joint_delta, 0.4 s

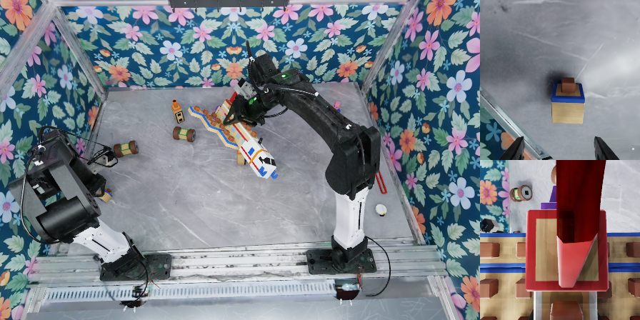R joints 29 114 113 -60 -34 32, 371 16 232, 4 68 -73, 15 -73 -67, 32. L joints 34 92 60 -55 0 64, 234 465 73, 2 4 -100, -51 -86 -4, 54. Camera -148 10 877, 51 -2 -86, -3 -100 1

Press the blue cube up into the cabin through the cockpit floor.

R497473502512485499468 L501531479526497496499
